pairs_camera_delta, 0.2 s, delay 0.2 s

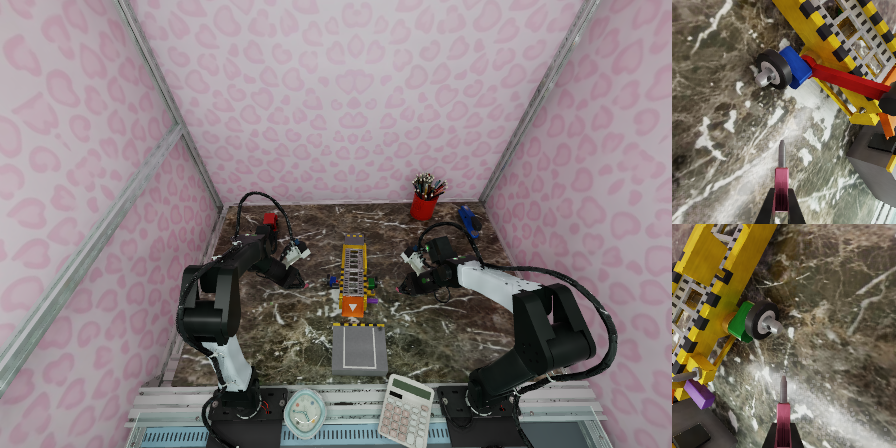R 212 208 883, -55 42 73, 81 6 58, 8. L -112 193 886, 63 53 57, 61 12 -78, 8. Camera 876, -2 -65 -76

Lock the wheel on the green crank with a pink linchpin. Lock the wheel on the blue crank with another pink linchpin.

R: position x=-16 y=-5 z=+0 rotation rx=-16.3 ry=+7.6 rz=+14.5 grip=-8 | L: position x=+16 y=-8 z=+1 rotation rx=-16.1 ry=-12.0 rz=-12.4 grip=-8
